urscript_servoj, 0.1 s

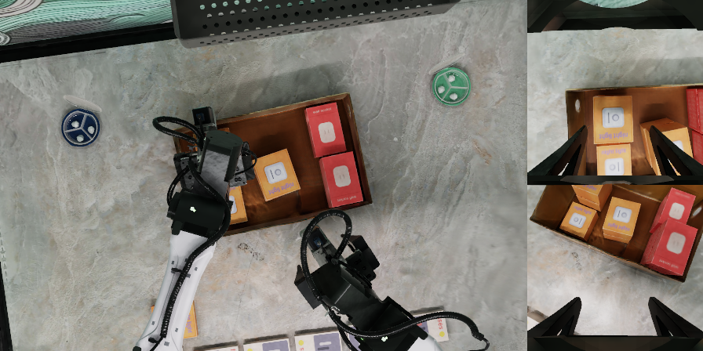R joints 43 90 63 -33 8 13, 301 -58 116, 47 24 -85, 46 -89 0, 90. L joints -23 129 113 -47 -8 -24, 509 107 96, 46 -5 -89, 3 -100 7, 83. Camera 406 35 1273, 4 -1 -100, -14 -99 0
servoj([0.7468, 1.5753, 1.1083, -0.5760, 0.1379, 0.2306]) # right
rq_move(7) # right
servoj([-0.4097, 2.2542, 1.9690, -0.8270, -0.1476, -0.4257]) # left
rq_move(26) # left

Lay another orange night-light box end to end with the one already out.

rq_move(5) # right
servoj([-0.4116, 2.2897, 2.0017, -0.8276, -0.1923, -0.4250]) # left
rq_move(24) # left
